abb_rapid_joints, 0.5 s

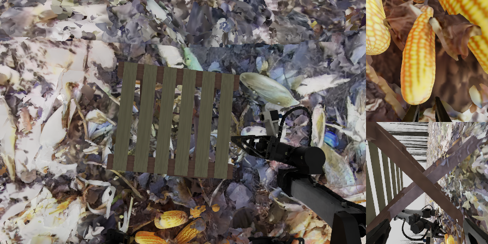R joints 0 113 37 74 -74 86, 364 -231 149, 28 96 0, 4 -2 -100, 93. L joints -76 85 29 -4 11 17, 43 88 14, -7 -52 -85, -99 10 1, 22. Camera 356 -3 823, 9 -9 -99, 0 -100 9
T_ROB_R: MoveAbsJ [-0.4,112.7,37.5,74.0,-73.8,86.3], vmax, fine, tool0;
T_ROB_R: g_MoveTo 93.1;
T_ROB_L: MoveAbsJ [-75.8,85.3,29.2,-4.1,11.1,16.7], vmax, fine, tool0;
T_ROB_L: g_MoveTo 21.9;

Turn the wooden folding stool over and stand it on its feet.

T_ROB_L: MoveAbsJ [-67.5,64.0,36.7,-32.2,15.2,23.7], vmax, fine, tool0;
T_ROB_L: g_MoveTo 21.8;
